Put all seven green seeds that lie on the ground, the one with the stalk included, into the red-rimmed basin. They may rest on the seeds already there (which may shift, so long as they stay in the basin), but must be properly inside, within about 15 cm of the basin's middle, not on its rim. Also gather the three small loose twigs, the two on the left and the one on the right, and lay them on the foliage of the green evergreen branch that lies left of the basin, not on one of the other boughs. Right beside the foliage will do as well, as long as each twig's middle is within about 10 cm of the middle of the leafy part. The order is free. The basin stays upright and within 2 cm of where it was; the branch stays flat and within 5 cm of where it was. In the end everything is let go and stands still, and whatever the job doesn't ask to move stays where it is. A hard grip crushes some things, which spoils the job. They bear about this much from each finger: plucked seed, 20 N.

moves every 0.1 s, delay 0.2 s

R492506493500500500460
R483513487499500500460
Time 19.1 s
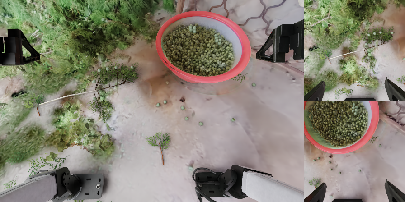C567 R571565303499590545600500501082 L423564300501589545600498503092

R475516481499499500460
R472514479500500499475
R473515478500501499486
R484509486501503499500
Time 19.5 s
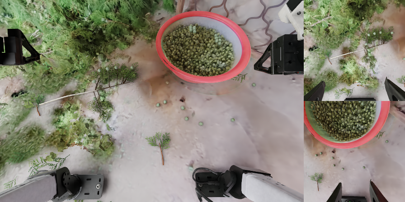C567 R563571298497591540600501506030 L423564300501589545600498503092

R485511486500504499500
R481514485500503499500
R475518480499502499500
R485510488501503499500
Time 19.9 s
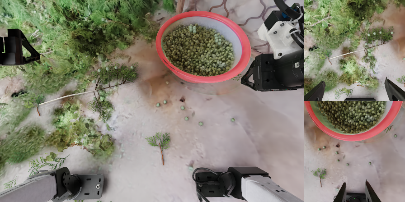C567 R554578290496593536600501508028 L423564300501589545600498503092

R485510488501504499500
R482514486500504499500
R476519481499503499500
R485511489501505500500
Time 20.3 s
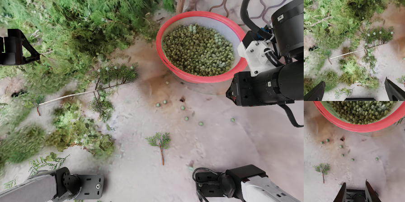C567 R548583285497594533600500510028 L423564300501589545600498503092

R485511489501505500500
R482514487501504500500
R476520482500503500500
R485513490501505500500
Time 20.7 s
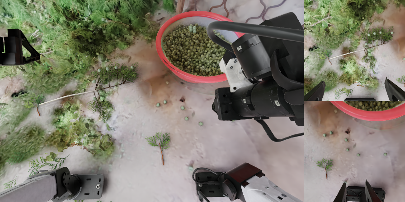C567 R540589279497596529599499511028 L423564300501589545600498503092

R485513490501506500500
R481515489501505500500
R475521484499503500500
R484515490500504500500
